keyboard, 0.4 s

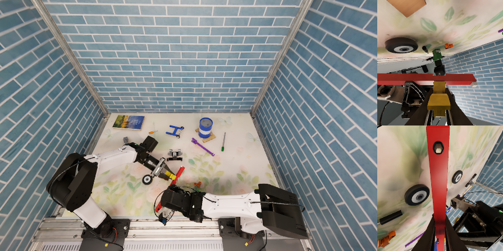R -81 721 199, -46 70 54, -72 -65 24, 16. L -78 690 253, 82 43 -37, 51 -27 82, 20. Camera 801, 1 77 64, 100 -1 0

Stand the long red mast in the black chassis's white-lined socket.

R> d1 f1 s1 x16 L> x20
